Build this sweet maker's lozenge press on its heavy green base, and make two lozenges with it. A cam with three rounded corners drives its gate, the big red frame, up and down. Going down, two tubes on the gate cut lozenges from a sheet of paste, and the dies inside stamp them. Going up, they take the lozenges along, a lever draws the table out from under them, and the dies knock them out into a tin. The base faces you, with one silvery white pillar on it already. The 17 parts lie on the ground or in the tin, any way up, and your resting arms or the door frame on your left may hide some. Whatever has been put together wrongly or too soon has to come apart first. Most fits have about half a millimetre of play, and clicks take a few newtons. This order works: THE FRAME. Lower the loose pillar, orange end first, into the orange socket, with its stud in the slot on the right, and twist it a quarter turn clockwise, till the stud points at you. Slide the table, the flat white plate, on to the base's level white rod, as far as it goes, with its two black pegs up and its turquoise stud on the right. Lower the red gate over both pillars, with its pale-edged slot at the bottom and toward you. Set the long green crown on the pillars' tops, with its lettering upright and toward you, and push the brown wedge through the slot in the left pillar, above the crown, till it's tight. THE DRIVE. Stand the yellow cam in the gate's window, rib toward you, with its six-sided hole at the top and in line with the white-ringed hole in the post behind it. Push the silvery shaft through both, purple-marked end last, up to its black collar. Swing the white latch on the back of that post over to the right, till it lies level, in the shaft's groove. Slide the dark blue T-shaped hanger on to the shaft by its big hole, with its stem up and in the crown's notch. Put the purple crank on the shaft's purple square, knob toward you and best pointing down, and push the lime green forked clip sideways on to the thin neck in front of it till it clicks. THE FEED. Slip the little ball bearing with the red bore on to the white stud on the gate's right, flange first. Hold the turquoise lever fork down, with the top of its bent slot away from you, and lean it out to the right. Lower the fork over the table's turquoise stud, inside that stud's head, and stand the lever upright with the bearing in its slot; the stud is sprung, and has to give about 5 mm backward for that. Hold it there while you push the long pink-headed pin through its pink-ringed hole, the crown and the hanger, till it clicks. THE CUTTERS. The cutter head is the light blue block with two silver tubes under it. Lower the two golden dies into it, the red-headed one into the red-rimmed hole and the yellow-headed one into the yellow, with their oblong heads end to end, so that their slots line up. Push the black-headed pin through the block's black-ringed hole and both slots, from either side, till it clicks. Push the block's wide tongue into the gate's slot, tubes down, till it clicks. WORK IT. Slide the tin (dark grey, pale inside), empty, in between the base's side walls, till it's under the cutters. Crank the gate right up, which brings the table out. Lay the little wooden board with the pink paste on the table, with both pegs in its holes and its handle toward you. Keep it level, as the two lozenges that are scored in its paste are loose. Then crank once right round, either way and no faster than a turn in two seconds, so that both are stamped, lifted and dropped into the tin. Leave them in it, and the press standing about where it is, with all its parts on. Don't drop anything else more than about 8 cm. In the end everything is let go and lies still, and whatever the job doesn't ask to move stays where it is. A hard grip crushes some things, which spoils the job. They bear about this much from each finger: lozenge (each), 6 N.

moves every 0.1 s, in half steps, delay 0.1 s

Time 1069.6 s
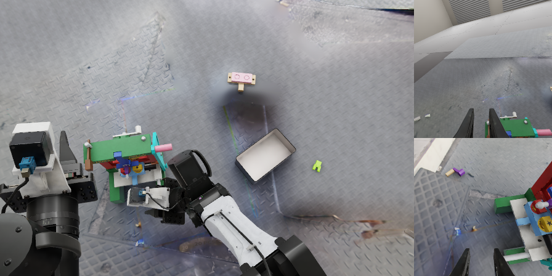C568 R461680275423564496499505600029 L445592292475518595594527520020

R450474521515530504500 L484462512493502510500
R448480529513530504500 L491484502493502509500
R437490530512530503500 L498502493494502507500
R421498527512530501500 L498502493495502505500
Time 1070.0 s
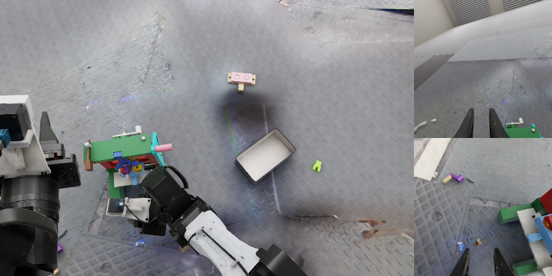C568 R452681272425566502505503600029 L442586295475518595594530519020

R409506526510528501500 L496498493
R410508537512530503500 L496496493
R413508544513530504500 L497494495
R413512542513528504500 L499492496
